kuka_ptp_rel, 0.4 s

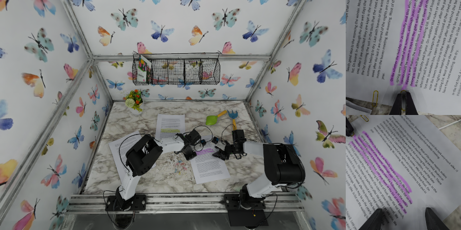R joints -1 93 36 -14 -33 -58, 283 -214 15, 28 55 -79, 89 -45 -1, 59. L joints -52 118 77 -30 6 14, 260 -52 16, 12 -31 -94, -92 -38 1, 7. Camera -123 67 890, 63 -1 -78, -1 -100 0

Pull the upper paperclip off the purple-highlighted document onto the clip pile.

R: PTP_REL {A1 -0.01, A2 0.04, A3 -0.05, A4 0.19, A5 -0.14, A6 -0.01}
R: GRIP(59.4)
L: PTP_REL {A1 1.73, A2 -5.07, A3 -5.42, A4 0.17, A5 0.50, A6 1.62}
L: GRIP(2.6)
